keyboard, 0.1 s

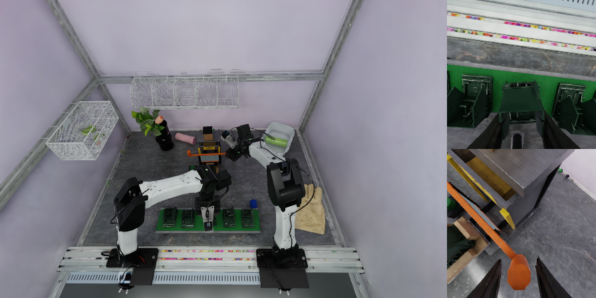R 20 769 600, -47 78 42, 67 1 74, 42. L -76 790 278, 1 97 -25, -99 -2 -11, 47. Camera 884, -1 77 63, 100 2 0

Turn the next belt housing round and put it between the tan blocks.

L> r14 w1 q1 x46
